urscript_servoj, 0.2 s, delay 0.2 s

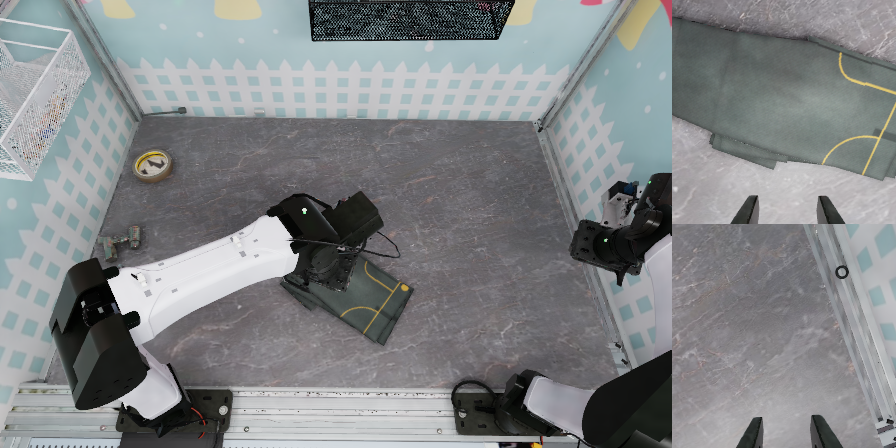R joints -30 75 62 -53 -4 -9, 267 -443 155, 38 -13 -92, -34 -94 0, 31. L joints -55 97 82 -63 -8 -33, 225 34 133, 22 -7 -97, -34 -94 -1, 36. Camera -43 23 781, 50 -1 -87, 1 -100 1
servoj([-0.5222, 1.3112, 1.0792, -0.9311, -0.0771, -0.1584]) # right
rq_move(170) # right
servoj([-0.9523, 1.6995, 1.4235, -1.1027, -0.1362, -0.5834]) # left
rq_move(157) # left

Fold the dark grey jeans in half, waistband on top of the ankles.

rq_move(169) # right
servoj([-1.0215, 1.9024, 1.5794, -1.1223, -0.0964, -0.5859]) # left
rq_move(143) # left
